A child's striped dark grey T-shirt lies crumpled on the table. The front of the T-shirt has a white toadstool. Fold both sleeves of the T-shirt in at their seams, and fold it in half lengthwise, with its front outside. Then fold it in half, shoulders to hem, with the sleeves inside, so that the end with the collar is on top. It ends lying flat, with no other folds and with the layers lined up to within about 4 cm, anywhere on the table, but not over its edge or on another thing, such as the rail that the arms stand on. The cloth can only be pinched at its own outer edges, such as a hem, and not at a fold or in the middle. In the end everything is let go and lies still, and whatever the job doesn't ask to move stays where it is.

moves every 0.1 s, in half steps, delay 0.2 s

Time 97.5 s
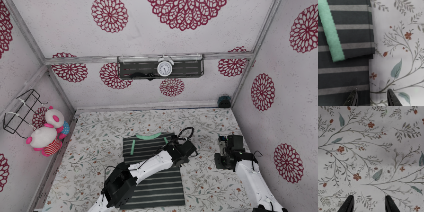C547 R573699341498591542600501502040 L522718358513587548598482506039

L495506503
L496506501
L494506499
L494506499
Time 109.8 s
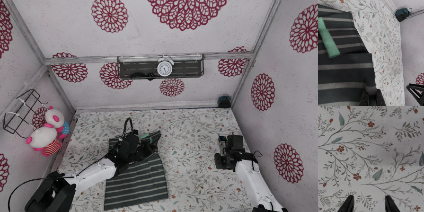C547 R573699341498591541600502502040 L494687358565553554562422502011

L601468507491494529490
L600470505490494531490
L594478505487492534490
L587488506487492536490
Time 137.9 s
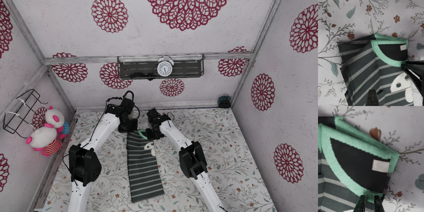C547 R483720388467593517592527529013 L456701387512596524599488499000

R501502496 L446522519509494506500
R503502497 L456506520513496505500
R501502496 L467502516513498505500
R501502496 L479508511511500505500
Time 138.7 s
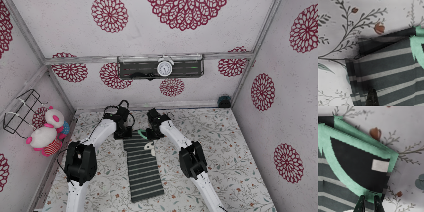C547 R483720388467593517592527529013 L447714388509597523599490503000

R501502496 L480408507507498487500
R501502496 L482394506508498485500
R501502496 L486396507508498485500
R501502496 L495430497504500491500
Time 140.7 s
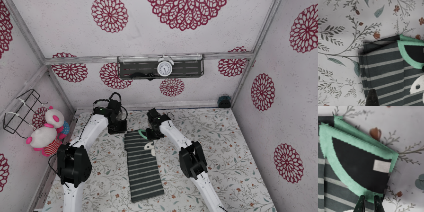C547 R483720388467593517592527529013 L444700389517595526598481503000

R501502496
R501502488 L505502503503510503540
R501502480 L510504502507518506540
R502502468 L515508506511532507526
R500502459 L519512507512542509500
R500500452 L526518503514550510500
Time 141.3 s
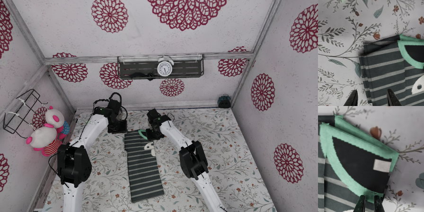C547 R484720386466592518591528530013 L444699390517594528599484495039

R497500454 L529522501514554512500
R508474459 L529524499512552509500
R519446466 L526520503512548509500
R526424471 L524518504511542507500
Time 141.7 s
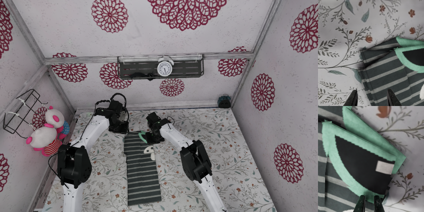C547 R483720379466593517591528530013 L446700390518594530596490474039

R549414471505504497500 L524518502509542504500
R564406475511508497500 L527518501509540504500
R575404480517510498500 L527522499507540504500
R577408497524510502500 L528524497507540504500
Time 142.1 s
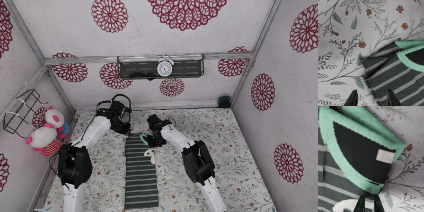C547 R489718370471595510593526528013 L448701391519593532589497455039

R583418507529512501500 L528524497507540504500
R584428509531510502500 L528526497505540503500
R554434522530506504500 L524524496503530503500
R552434522530506504500 L524524496504530501500
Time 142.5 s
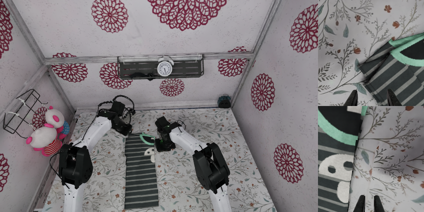C547 R503713363475596512595522523013 L450701391521592533580503440039

R557434521532506502500 L526526496504532501500
R574436509531508500500 L528530497503536503500
R557434519531506502500 L524530496501530502500
R556434523531506502500 L526532494501530502500
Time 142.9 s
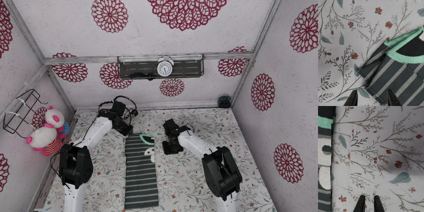C547 R513711358478596516596519520013 L452701391523591534571508430039

R561438520531506502500 L526534496501532502500
R577444505529506499500 L527536499503536503500
R560442515529506499500 L525536498500530500500
R560440517529504499500 L525538498502530500500
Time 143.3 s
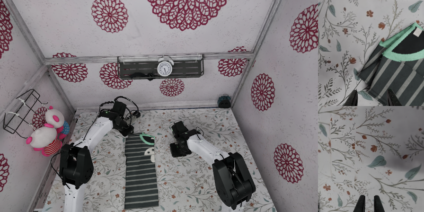C547 R523709355480596520597516517013 L454701391525591534561513422039

R562442516532504498500 L529542499502532500500
R578446503530506497500 L529544501501536502500
R563446512528506497500 L527546499498530501500
R557444519528504497500 L529550499500532502500
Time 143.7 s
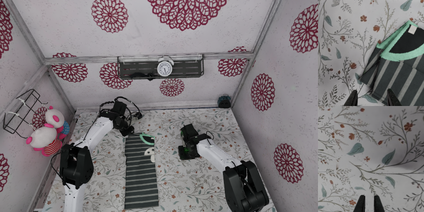C547 R535707350483595525598513514013 L455700392527590535548519414039

R551448519528504497500 L530554497497534503500
R555454510526504496500 L530558495497534503500
R544452515523504498500 L528558497496528501500
R536450520525502498500 L528558495497532503500
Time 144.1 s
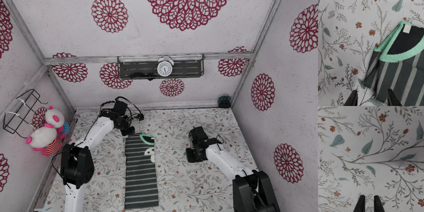C547 R542706348485595528599512512013 L457700392529589535537523410039

R532454521523500498500 L530558497499536504500
R530456518521502497500 L530558497499536504500
R523456524521502497500 L532560498499540504500
R512458526521500499500 L532558498499542504500
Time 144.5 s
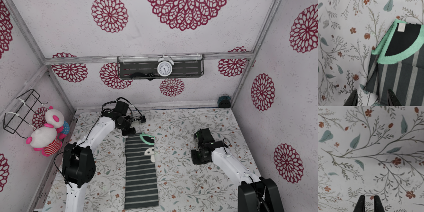C547 R547705347487594531599510511013 L459701392530589533523527407039

R510460525519500499500 L532558498499540504500
R510460525519500499500 L531560493497540503500
R510458527521502499500 L530562489497540505500
R510458527521502499500 L528562488495536503500
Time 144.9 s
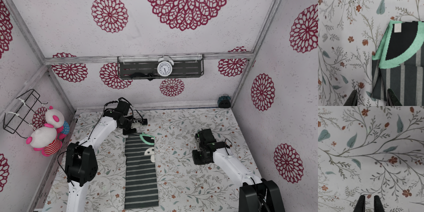C547 R547705347487594531599510512013 L461702394532589533503534406039

R506462524518502501500 L524562486491530502500
R503474519513500499500 L520558485489520501500
R501486513506500500500 L518556486488514499500
R499492510 L517556484486510498500
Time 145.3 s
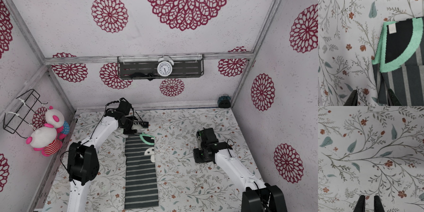C547 R548701349487592538599509512013 L463703394534588532491537407039

R500492508 L514554485484506496500
R498494508 L514556485484506496500
R499496504 L512552485486504497500
L507534487490502498500
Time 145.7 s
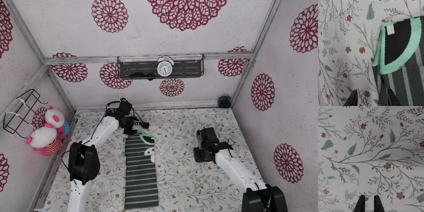C547 R548700350488591539599508512013 L464706394535589530489535407039

L504514493
L501504494
L499504496
L497504497
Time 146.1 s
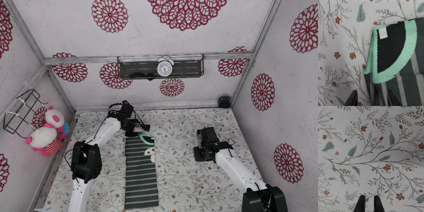C547 R548699350488591539599508512013 L465710392536590526488532406039

hold
L499496504
L499492506
L499492506
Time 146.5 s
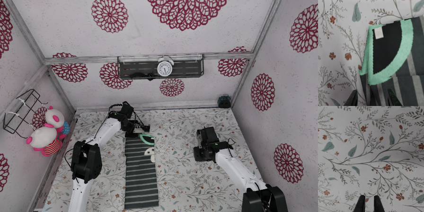C547 R548699350488591539599508512013 L465711391536590524488530405039

L499492506
L499492506
L499492504
L499494504
L499494504
L500494502
L500494502
L500494502
L500494502
L500494502
R478506488496498509494 L500494502500500500491
R458510477490496516494 L500494502500500500491
R435514463483494525500 L500496502500500500494
R418520450479492532500 L500500498
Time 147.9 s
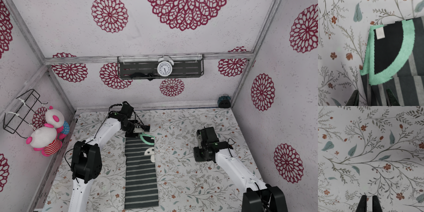C547 R548700350486591539599510512003 L465710392536590526488532406031

R416522448478492531500 L499504496
R416526441475492533500 L499504496
R415530435473492534500 L499504498
R421532437473492532500
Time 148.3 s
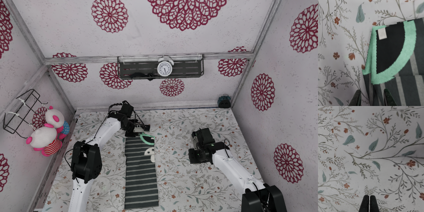C547 R535701344471591530595526515003 L465710392536590525488531406030

R417530438475492535500
R412526440474492537500
R417522446477494535500
R414520447477492535500
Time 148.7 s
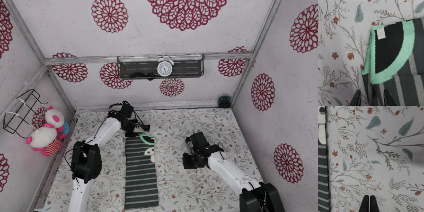C547 R524705336457588518590541514003 L465710392536590525488531406030

R413520445478492538500
R418518448479492534500
R415518445478492536500
R412516447478492538500
